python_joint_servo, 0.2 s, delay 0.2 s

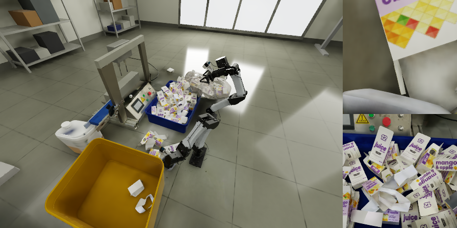R joints -9 51 107 -89 -6 -10, 143 -224 440, 85 -2 -53, 2 -100 7, 95. L joints 59 74 26 -18 30 60, 199 386 36, 61 4 -79, -9 -99 -12, 68. Camera -44 810 1017, 30 -65 -70, -91 -42 0
right.servo_j([-0.158, 0.886, 1.872, -1.553, -0.111, -0.166])
right.gripper.move(0.095)
left.servo_j([1.026, 1.299, 0.456, -0.315, 0.525, 1.041])
left.gripper.move(0.068)

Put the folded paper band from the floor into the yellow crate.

left.servo_j([1.043, 1.239, 0.486, -0.407, 0.525, 1.042])
left.gripper.move(0.065)
